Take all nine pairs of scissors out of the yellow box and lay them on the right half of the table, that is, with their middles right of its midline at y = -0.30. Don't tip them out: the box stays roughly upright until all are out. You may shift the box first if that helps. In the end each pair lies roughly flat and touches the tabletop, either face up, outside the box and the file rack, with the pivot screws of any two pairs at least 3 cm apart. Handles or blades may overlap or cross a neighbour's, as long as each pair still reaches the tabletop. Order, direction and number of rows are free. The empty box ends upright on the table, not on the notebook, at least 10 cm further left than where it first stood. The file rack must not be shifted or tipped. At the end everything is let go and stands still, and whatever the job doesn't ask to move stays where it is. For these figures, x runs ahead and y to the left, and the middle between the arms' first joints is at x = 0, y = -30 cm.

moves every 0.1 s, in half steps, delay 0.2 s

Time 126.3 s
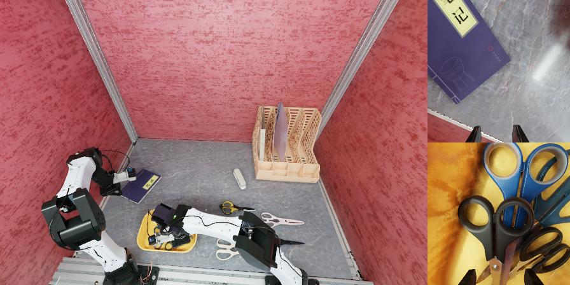C546 R463708309481598508464486592041 L393686348516599506545498411029

R508508498
R506506498
R504502498
hold
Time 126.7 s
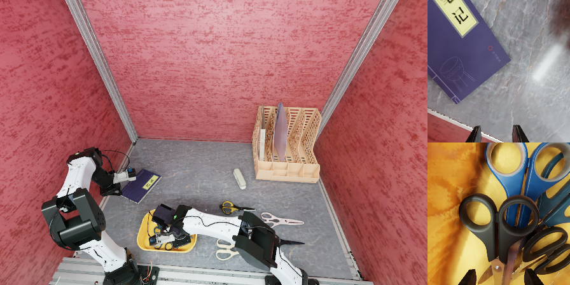C546 R464709308482598507464487592041 L393686348516599506545498411029

hold
hold
hold
hold
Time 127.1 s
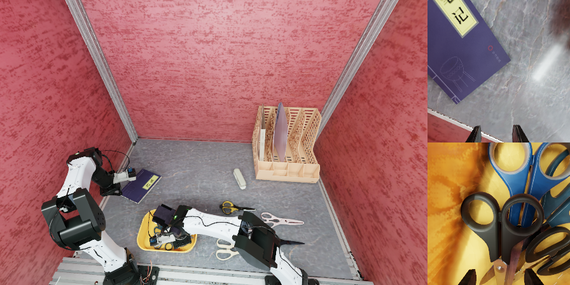C546 R464709308482598506464488593041 L393686348516599506545498411029

R500502500
R502504500
R500508502
R498508502
R496510502
R496514502
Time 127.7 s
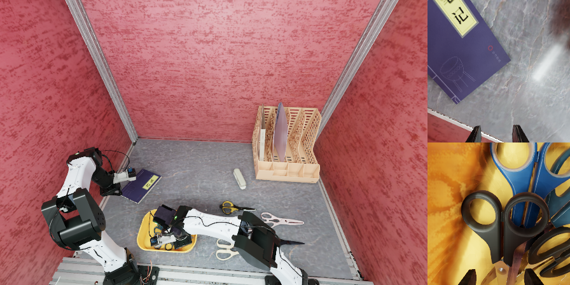C546 R465710308482598506464488593041 L393686348516599506545498411029

R496518500
R496518500
R498520500
R498518500
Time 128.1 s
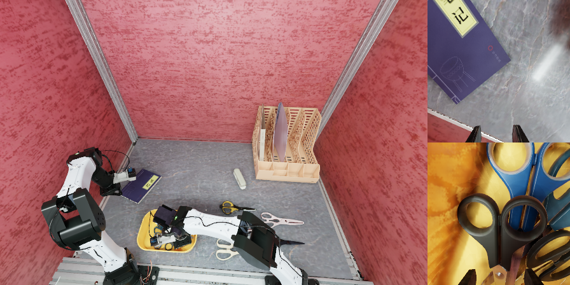C546 R464712308481598506464487592041 L393686348516599506545498411029

R498514500
R498510500
R500508500
R500508500
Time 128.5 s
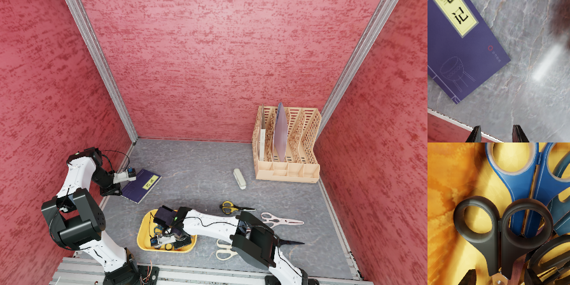C546 R464713308481598506464487592041 L393686348516599506545498411029

R500506500
R500506500
hold
hold
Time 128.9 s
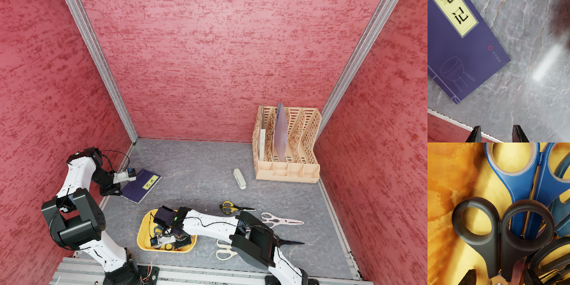C546 R464714308482598506464487593041 L393686348516599506545498411029

hold
R500500500500502500460
R500500500500502500460
R502502498500502500482
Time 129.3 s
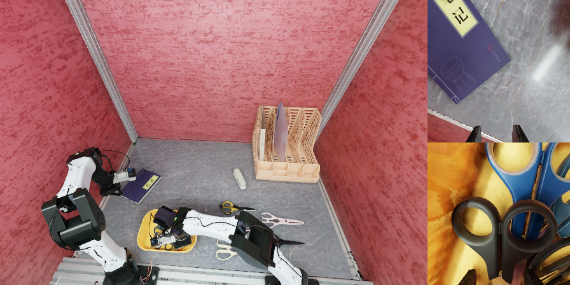C546 R464714309481598507464487592019 L393686348516599506545498411029

R504502496498502498482
R504502496498502498482
R504502498
R504498498
R504494498
R502486498
R498480500
R494466502
R488452505
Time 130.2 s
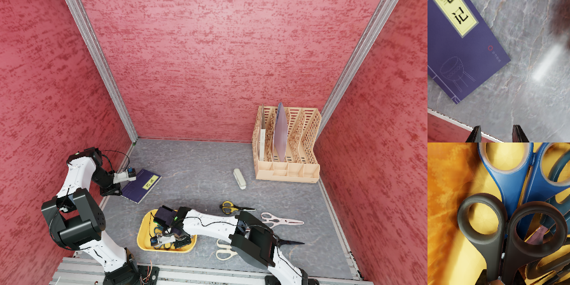C546 R464713309483598506464488593018 L393686348516599506545498411029

R476426511
R469406515
R467394517
R477394515
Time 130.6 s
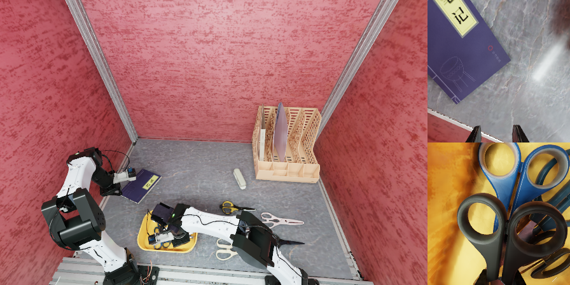C546 R459703310480598507465487593018 L393686348516599506545498411029

R498430506
R514468499498500492490
R524496495496500490490
R516498497498500494490
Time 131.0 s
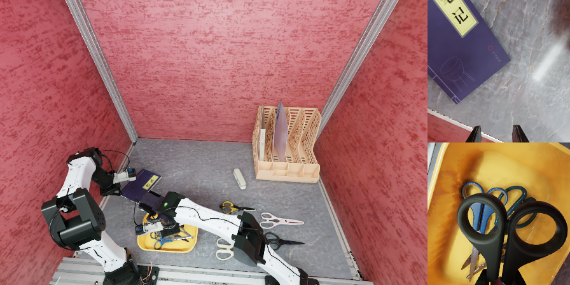C546 R456692312480598507465486593018 L393686348516599506545498411029

R504494502
R500492502
R498492504
R496492504
